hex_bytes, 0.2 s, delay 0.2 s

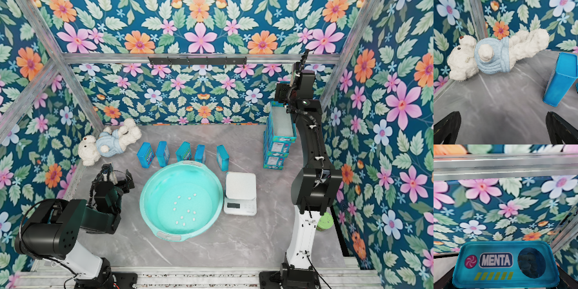R 288 562 733, 8 41 91, 100 0 -9, 79. L -415 800 487, -29 24 93, 96 6 28, 94. Camera 905, 0 78 63, 100 0 0

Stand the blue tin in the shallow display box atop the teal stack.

7A77FA8667F87FF7F1441800800800800800800000
